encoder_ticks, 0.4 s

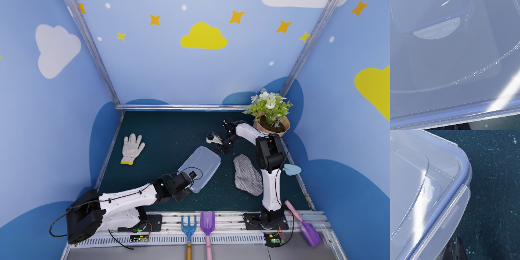R joints 21 126 94 -58 -42 -67, 363 -75 54, -19 63 -75, 96 -2 -26, 0. L joints -60 64 29 -25 -11 3, 156 102 48, 41 -30 -86, -78 -61 -16, 0. Camera -136 69 885, 63 -3 -78, -2 -100 3
2290,3477,3120,1385,1568,1281,0,1367,2776,2375,1766,1918,2079,0

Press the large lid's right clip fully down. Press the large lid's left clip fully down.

2318,3495,3101,1357,1526,1282,0,1373,2797,2381,1861,1907,2097,0
